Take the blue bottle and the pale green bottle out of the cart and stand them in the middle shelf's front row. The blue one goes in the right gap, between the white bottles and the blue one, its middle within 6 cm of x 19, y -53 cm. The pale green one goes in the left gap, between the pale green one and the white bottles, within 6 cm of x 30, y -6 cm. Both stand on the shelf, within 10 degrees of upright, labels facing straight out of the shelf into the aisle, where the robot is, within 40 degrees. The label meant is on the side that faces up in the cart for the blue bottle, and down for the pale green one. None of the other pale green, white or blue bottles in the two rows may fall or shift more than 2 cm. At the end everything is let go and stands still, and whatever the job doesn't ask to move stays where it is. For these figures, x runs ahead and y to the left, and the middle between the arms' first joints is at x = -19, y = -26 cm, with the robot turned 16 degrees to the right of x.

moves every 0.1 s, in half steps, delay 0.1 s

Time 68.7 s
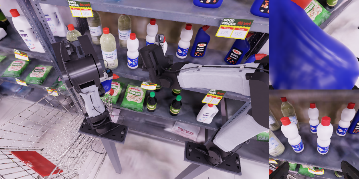C552 R521616387506535593600505492092 L452670382521593530552515416086

R566436475501492512500 L594470514518494484490
R566436475503490512500 L594472514516492482490
R564438475503490510500 L594474512514492480490
R561438473503490508500 L590474510512490481490
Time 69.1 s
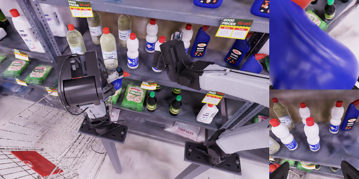C552 R535613383504540591599510491092 L466666382525589538551521417086

R561438473503488506500 L588472512514488480490
R561438473504488504500 L584472513512486481490
R561438473504488502500 L584472513512484481490
R559440471506488497500 L584470511512482479490
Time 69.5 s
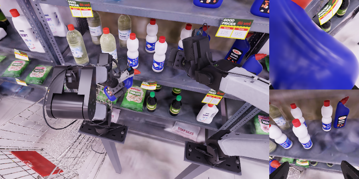C552 R549609379504545589598514489092 L481663382532584544552523418086

R557440472506488497500 L582468511512482479490
R557436472508488495500 L580464513512480477490
R559434471507488493500 L578462514511480475490
R557426472509488493500 L578460514513480474490
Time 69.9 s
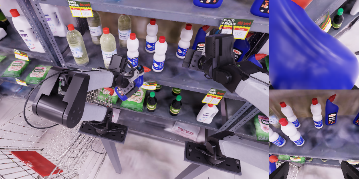C552 R563609374506551586598514485092 L495660382539578549556522420086

R555416474513488491500 L578458514513478474490
R556406476515488490500 L578456514513478474490
R556406476517490486500 L576458514513478474490
R556408476516490484500 L576458516513476472490
